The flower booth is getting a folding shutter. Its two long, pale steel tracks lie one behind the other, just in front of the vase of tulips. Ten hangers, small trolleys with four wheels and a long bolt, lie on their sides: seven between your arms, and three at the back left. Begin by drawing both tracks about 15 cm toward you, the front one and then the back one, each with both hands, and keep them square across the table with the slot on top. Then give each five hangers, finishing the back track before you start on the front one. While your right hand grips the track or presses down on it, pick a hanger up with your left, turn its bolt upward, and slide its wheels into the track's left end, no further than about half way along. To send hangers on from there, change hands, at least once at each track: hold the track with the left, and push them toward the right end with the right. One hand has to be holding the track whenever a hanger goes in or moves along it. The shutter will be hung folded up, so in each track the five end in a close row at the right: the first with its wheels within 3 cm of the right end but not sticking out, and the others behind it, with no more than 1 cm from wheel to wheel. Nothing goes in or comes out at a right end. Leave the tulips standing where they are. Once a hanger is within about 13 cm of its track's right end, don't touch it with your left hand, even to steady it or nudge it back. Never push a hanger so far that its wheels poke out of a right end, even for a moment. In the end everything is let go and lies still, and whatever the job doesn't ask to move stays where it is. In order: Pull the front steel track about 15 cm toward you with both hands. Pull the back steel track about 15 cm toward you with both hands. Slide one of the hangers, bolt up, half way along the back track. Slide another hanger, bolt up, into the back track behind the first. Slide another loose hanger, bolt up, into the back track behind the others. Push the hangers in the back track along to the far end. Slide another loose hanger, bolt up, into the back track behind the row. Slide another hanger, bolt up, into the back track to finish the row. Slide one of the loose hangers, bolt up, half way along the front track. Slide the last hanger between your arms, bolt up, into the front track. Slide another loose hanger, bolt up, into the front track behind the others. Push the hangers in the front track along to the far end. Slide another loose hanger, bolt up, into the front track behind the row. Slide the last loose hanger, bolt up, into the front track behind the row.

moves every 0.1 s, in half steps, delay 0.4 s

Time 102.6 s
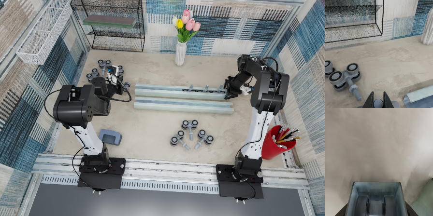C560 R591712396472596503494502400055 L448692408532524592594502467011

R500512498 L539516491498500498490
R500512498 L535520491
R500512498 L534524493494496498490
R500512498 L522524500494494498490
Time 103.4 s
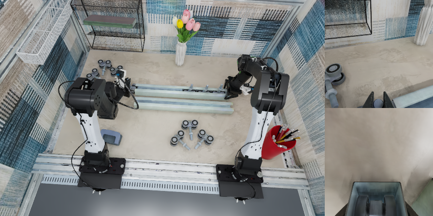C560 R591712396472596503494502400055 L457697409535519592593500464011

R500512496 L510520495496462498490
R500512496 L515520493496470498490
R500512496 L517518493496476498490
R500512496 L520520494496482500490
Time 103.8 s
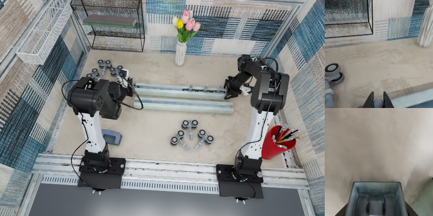C560 R591712396471596504493501400055 L460697410529520594596500471011

R500512496 L526520496496488500490
R500512496 L538516495496496500490
R500512496 L543514491496500500490
R500512496 L543510489496504498490
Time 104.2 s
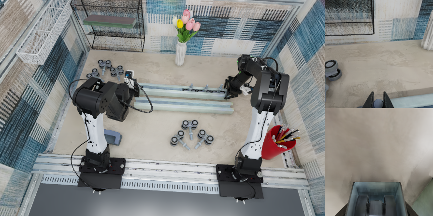C560 R591712396471596504493501400055 L465697409518520596598500481011

R500512496 L545508488496506498490
R500512496 L529508492
R500512496 L519508492
R500512496 L510508493
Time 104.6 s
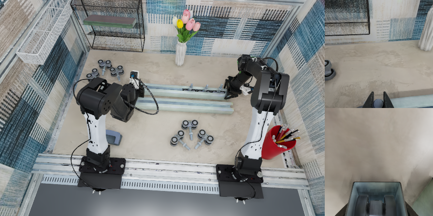C560 R591712396471596504493502400055 L471697408517520597598501482011

R500512496 L506508496
R500512496 L506508496
R500512496 L506508496
R500512496 L506508496
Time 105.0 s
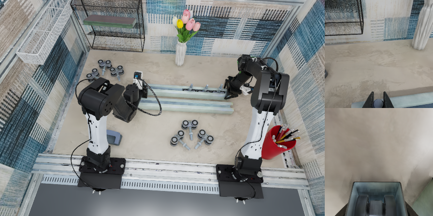C560 R591712396471596504493502400055 L475697408519520596598501480011

R500512496 L506508496
R500512496 L506508496
R500512496 L504506496
R500512496 L502506498
R500512496 L502506498
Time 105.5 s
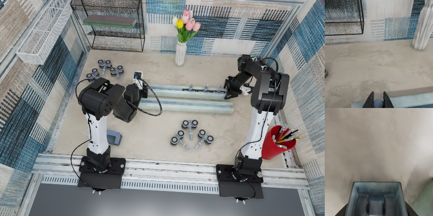C560 R591712396471596504493502400055 L475697408518521596598501481011

R500512496 L502506498
R500512496 L522502496
R500512496 L542496497500502498490
R500512496 L574494494500500496490
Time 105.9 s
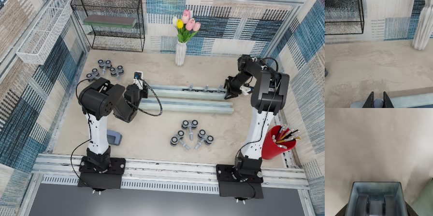C560 R591712396471596504493502400055 L475697407518521596598500482011

R500512496 L594494497
R500512496 L604492498
R500512496 L606492500
R500512496 L600494502502492500490
R500512496 L598494502502492500490
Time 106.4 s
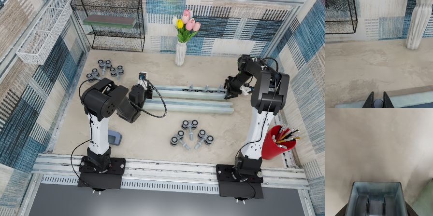C560 R591712396471596504494502400055 L481697406520521596598499480011

R500512496 L593494503502492500490
R500512496 L583494504502490500490
R500512496 L559496505502490502490
R500512496 L539498507500490504490
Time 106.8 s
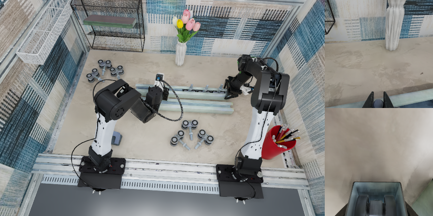C560 R591712396471596504494502400055 L504697404523521595597498476011

R500512496 L513500509500492504490
R500512496 L499500510500492506490
R500512496 L499500508500494504490
R500512496 L499500508500494504490
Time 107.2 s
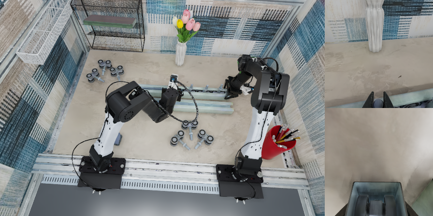C560 R591712396471596504494502400055 L519697403523521595597498476011

R500512496 L499500508
R500512496 L499500508
R500512496 L498502506
R500512496 L498500504
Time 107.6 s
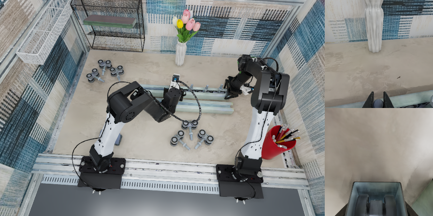C560 R591712396471596504494502400055 L520697404521521595598499479011

R500512496 L498500504
R500512496 L498500504
R500512496 L498502504
R500512496 L498500504
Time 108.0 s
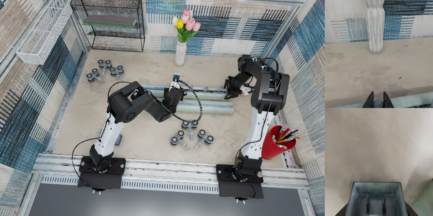C560 R591712396471596504494502400055 L520697404519521596598500480011

R500512496 L498500504500500500514
R500512496 L496500504500500500510
R500512496 L496490496500500500524
R500512496 L482506477493500511515
R500512496 L478504450488506525509
R500512496 L478486423485512533500
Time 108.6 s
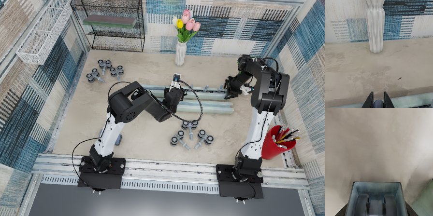C560 R591712396471596504494502400055 L521695405519519596598498481017

R500512496 L486492397478526558500
R500512496 L491512382474538580500
R500512496 L490548374470550601508
R500512496 L488580369467558615508
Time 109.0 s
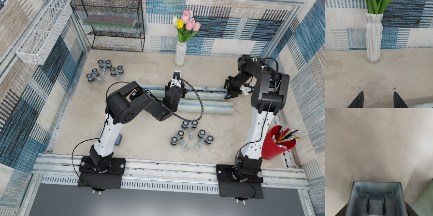C560 R591712396471596504494502400055 L522689403521515597598495479036

R500512496 L485600363466562623511
R500512496 L481608357466566625507
R500512496 L476608351468572627500
R500512496 L472598350470576627500
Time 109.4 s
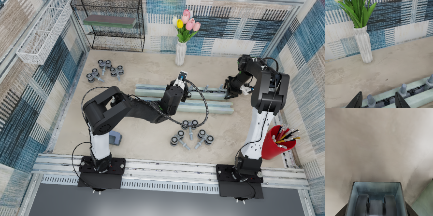C560 R591712396471596504494502400055 L524676388533522592592515463041

R500512496 L468590344472582625500
R500512496 L459588339474586624500
R500512496 L449594333474588626500
R500512496 L441596334474590626500
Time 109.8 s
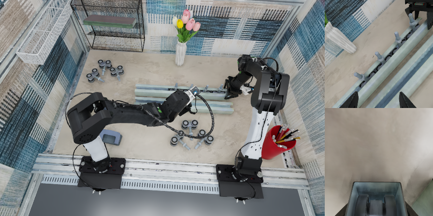C560 R591712396471596504494502400055 L528680369544548576560547436049

R500512496 L435606339476588624500
R500512496 L426612345476588624500
R500512496 L416610372479572610500
R500512496 L412596401481556596500
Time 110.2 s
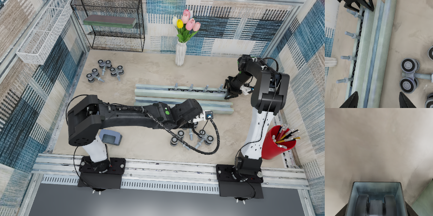C560 R591712396471596504494502400055 L534681347544571555505559419049

R500512496 L409578441488532571500
R500512496 L413562469490516555500
R500512496 L421546484493508543500
R500512496 L427540488493506539500
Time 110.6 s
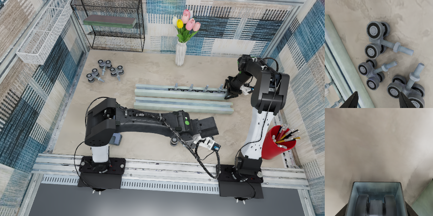C560 R591712396471596504494502400055 L536690326528589535450545426049

R500512496 L429540490493504537500
R500512496 L431540489493504535500
R500512496 L433538489495504535500
R500512496 L433538489495504535500
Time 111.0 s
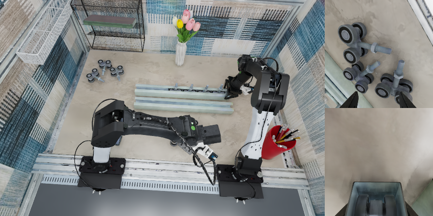C560 R591712396471596504494502400055 L534694322520593532439538430049

R500512496 L435536491495502533500
R500512496 L441530493496502528500
R500512496 L454520496498502522500
R500512496 L468510499497500514500
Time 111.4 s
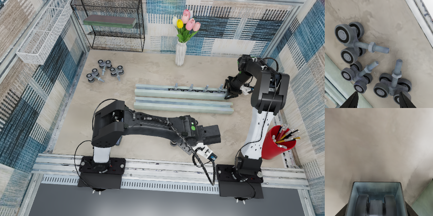C560 R591712396471596504494502400055 L533695322518593531438536431049

R500512496 L480504500499500508500
R500512496 L490500499
R500512496 L496500500
R500512496
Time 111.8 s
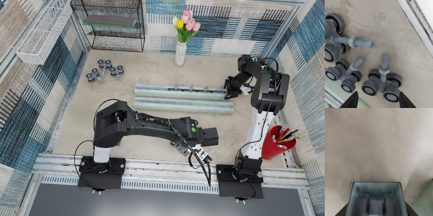C560 R591712396471596504494502400055 L528699321509595530434528431049

R500512496 L502498502
R500512496 L502498500
R500512496 L502498500
R500512496 L502498502
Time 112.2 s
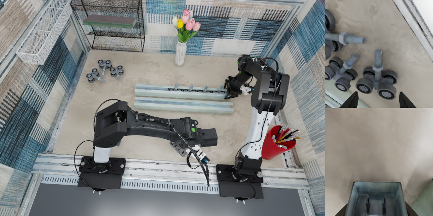C560 R591712396471596504494502400055 L525699320506596529432525431049

R500512496 L504496502
R500512496 L504496502
R500512496 L504496500
R500512496 L504496500
R500512496 L504496502
R500512496 L502496502
R500512496 L504498502
R500512496 L514512499500500496493
R500512496 L526526496500500496493
R500512496 L534548495500502496486
R500512496 L536570495500502498490
R500512496 L534576497500502498492
R500512496 L528574500
R500512496 L518558501500502500500
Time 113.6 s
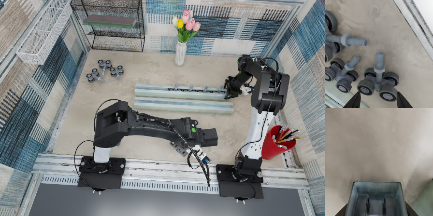C560 R591712396471596504494502400055 L527701320507595529433526431041

R500512496 L508544501500502502500
R500512496 L504528502
R500512496 L500520500
R500512496 L498516500
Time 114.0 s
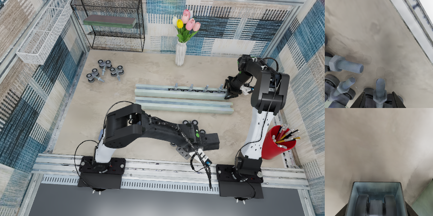C560 R591712396471596504494502400055 L530710321507595529433526431031

R500512496 L496516500
R500512496 L494516500
R500512496 L494516498
R500512496 L494514498
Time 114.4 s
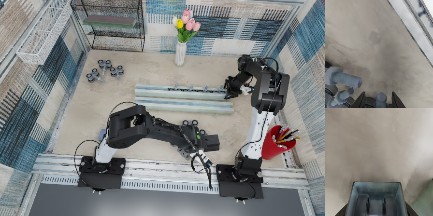C560 R591712396471596504494502400055 L532714321508595529432527431031

R500512496 L496508500
R500512496 L500504500
R500512496
R500512496
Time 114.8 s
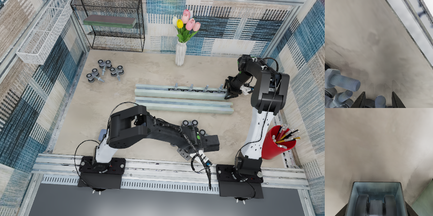C560 R591712396471596504494502400055 L532715321507595529432526431031

R500512496
R500512496
R500512496 L500500500500500500469
R500512496 L500500500500500500469
R500512496 L500500500500500500489
R500512496 L500500500500500500491
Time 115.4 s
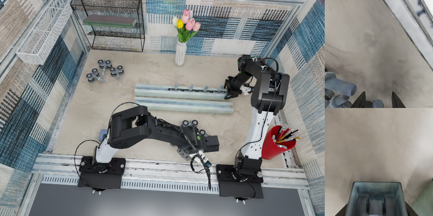C560 R591712396471596504494502400055 L532716321506595529432525432031

R500512496 L500500500500500500491
R500512496 L500500500500500500490
R500512496 L494478496500498500490
R500512496 L489456493500496498490
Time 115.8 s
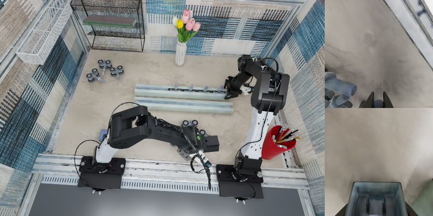C560 R591712396471596504494502400055 L532716321507595529432526432011

R500512496 L473432508499482490490
R500512496 L453408520499470482490
R500512496 L430398554501448466490
R500512496 L418394585504432452490
R500512496 L404406608508420445490
R500512496 L405416614511418441490
R500512496 L410420607513422441490
R500512496 L412420607515424439490
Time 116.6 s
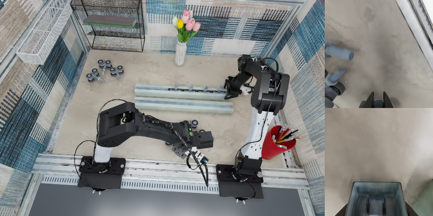C560 R591712396471596504494502400055 L526710321508596526439526425011

R500512496 L414420607519428438490
R500512496 L414420605521432440490
R500512496 L414422603524436442490
R500512496 L416420605526438442490
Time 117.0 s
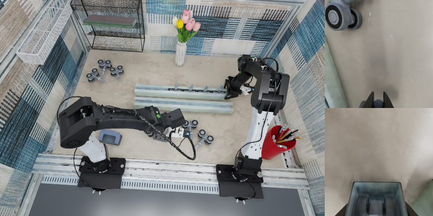C560 R591712396471596504494502400055 L502701338516593533487535407011

R500512496 L414420609529440440490
R500512496 L417416613533442439490
R500512496 L417412619539442439490
R500512496 L420406627545442438490
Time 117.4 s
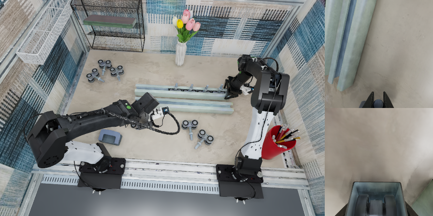C560 R591712396471596504494502400055 L485696351520588544526538411011

R500512496 L422404636555438437490
R500512496 L423400646565434437490
R500512496 L441408645569434438490
R500512496 L453410644572434442490
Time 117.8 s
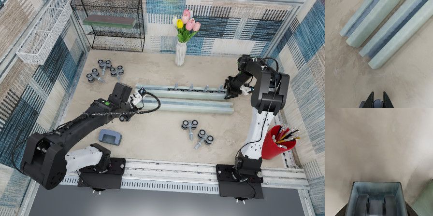C560 R591712396471596504494502400055 L463692366519579558569531435011

R500512496 L475408636574438448490
R500512496 L482402630579440454490
R500512496 L492410605568454467490
R500512496 L504420580556470476490
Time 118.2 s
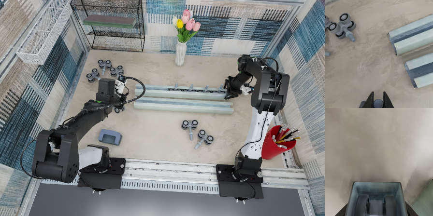C560 R591712396471596504494502400055 L449693382510568573593519469011

R500512496 L505412560549480482490
R500512496 L502408548545486486490
R500512496 L501406540541490491490
R500512496 L501410536540492493490
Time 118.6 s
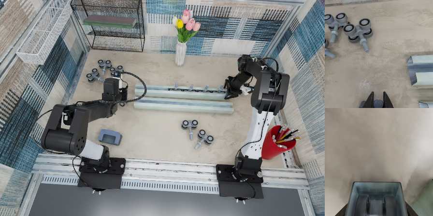C560 R591712396471596504494502400055 L447698394500558581600508495011

R500512496 L503414534536494493490
R500512496 L503416534536494493490
R500512496 L503420532534496493490
R500512496 L502424530532496494490
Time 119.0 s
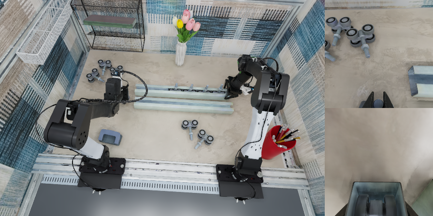C560 R591712396471596504494502400055 L448697396498554584600505500011

R500512496 L504434526526498494490
R500512496 L504446520522500494490
R500512496 L505462516514500497490
R500512496 L503476512508500497490
